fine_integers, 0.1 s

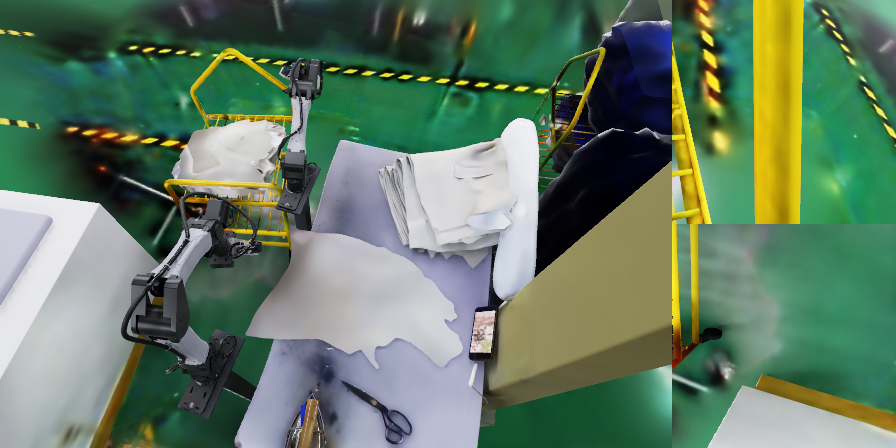R -79 -16 97, -7 17 -98, 36 -91 -19, 61. L -258 888 -6, -89 25 -39, 9 92 39, 66. Camera 387 -390 1143, -15 48 -86, 95 31 1
-7905,-1647,9733,-29036,-5552,535,6109,-25774,88843,-601,1613,-19904,-4655,6637

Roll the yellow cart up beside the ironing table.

-7911,-1652,9735,-29025,-5521,537,6228,-27371,89270,-2275,1385,-19982,-4623,5740
